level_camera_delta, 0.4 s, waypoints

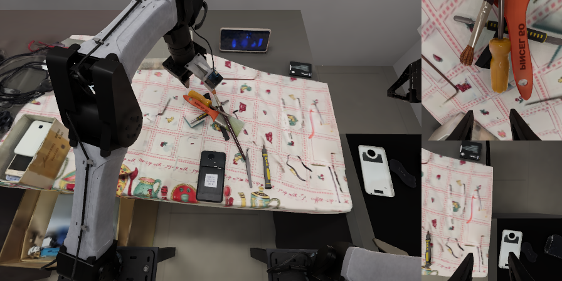R 366 329 257, 0 91 41, 100 1 -2, 41. L -63 476 422, 9 99 9, -66 13 -74, 43. Camera 551, -1 90 43, 100 1 0

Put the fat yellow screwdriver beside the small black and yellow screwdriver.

R501500500499499500501 L499505496496500501501
